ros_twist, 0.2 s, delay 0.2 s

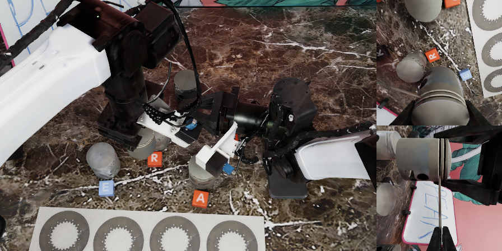R 343 17 155, 22 98 -1, -1 2 100, 2. L 292 104 160, -1 2 -100, -93 38 2, 57. Camera 5 0 713, 48 2 -88, 1 -100 -2

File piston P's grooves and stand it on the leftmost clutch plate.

right_twist: {linear: {x: 0.008, y: -0.005, z: 0.001}, angular: {x: -0.02, y: -0.20, z: -0.01}}
right_gripper: {position: 0.000}
left_twist: {linear: {x: 0.000, y: 0.000, z: 0.000}, angular: {x: 0.00, y: 0.00, z: 0.00}}
left_gripper: {position: 0.017}
